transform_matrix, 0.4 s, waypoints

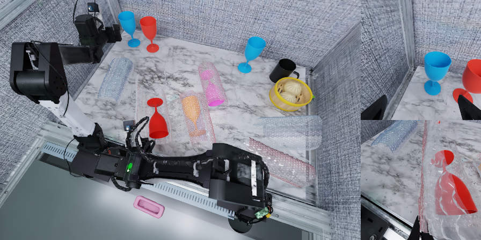R 67 138 115, 73 37 -57, 45 -89 -1, 2. L 491 455 210, 93 29 -23, 30 -95 0, 93. Camera -91 -80 710, 41 13 -90, 30 -95 0
right matrix: 0.508 0.451 0.734 0.067 0.251 -0.893 0.374 0.138 0.824 -0.005 -0.566 0.115; gripper: 0.002
left matrix: 0.221 0.298 0.929 0.491 0.071 -0.955 0.289 0.455 0.973 0.002 -0.232 0.210; gripper: 0.093

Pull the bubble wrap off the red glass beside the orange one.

right matrix: 0.481 0.442 0.757 0.053 0.253 -0.897 0.362 0.155 0.839 0.017 -0.544 0.173; gripper: 0.000
left matrix: 0.223 0.298 0.928 0.491 0.071 -0.955 0.289 0.455 0.972 0.002 -0.234 0.210
